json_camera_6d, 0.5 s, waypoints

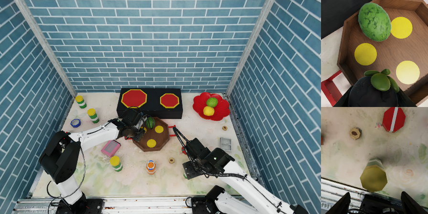R 155 286 748, -10 43 90, 94 -24 22, 73. L -124 149 916, 21 24 95, 86 41 -30, 55. Camera 890, 1 -64 -77
{"right": {"position": [0.155, 0.286, 0.748], "rotation": [-0.314, -0.868, 0.385, 0.944, -0.244, 0.220], "gripper": 0.073}, "left": {"position": [-0.124, 0.149, 0.916], "rotation": [0.463, -0.879, 0.116, 0.860, 0.414, -0.298], "gripper": 0.055}}

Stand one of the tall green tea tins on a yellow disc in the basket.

{"right": {"position": [0.155, 0.286, 0.748], "rotation": [-0.314, -0.868, 0.385, 0.944, -0.244, 0.220], "gripper": 0.073}, "left": {"position": [-0.111, 0.165, 0.930], "rotation": [0.553, -0.831, 0.053, 0.772, 0.488, -0.406], "gripper": 0.036}}
